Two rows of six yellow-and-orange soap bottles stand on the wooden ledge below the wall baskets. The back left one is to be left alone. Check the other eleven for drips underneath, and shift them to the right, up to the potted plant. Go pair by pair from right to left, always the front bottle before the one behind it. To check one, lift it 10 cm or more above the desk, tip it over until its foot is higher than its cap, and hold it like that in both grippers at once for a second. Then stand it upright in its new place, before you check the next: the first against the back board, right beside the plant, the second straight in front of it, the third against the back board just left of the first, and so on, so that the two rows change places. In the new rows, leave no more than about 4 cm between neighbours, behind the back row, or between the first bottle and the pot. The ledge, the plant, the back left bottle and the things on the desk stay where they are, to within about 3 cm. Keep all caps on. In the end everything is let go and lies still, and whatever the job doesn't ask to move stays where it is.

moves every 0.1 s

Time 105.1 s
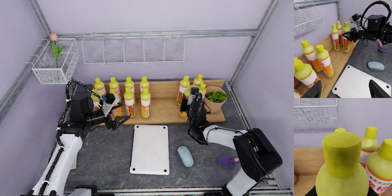C551 R553674406500512599600503499046 L475651361584529547548501413075

R497502518504497496490 L499505499
R498507509503498498490 L499503499
R499504504503499498490
R500498502503499499490
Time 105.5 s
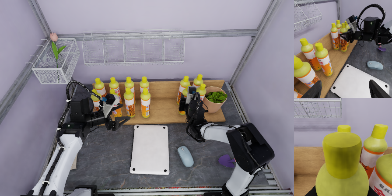C551 R552677409498512599600501502046 L475652360584529546549499413075

R501496501
R501495500
R502497500
R502498500
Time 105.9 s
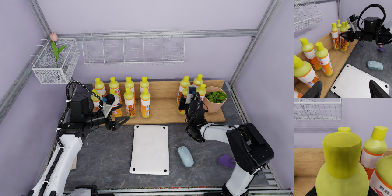C551 R552676409498510599600501502046 L475652360583530547549499413075

R502499500
hold
hold
hold
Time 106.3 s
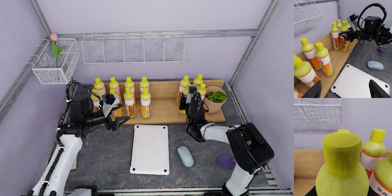C551 R552675410498509600600500502046 L475652360583530547549499413075

R500502499
R500502499
R500502499
R500502499
R500502499
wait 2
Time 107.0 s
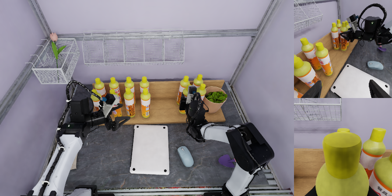C551 R552676409498509600600500502046 L475652360583530547549499413075

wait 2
R500503500
R500505500
R500511500
R500515500
R500514501500500500522
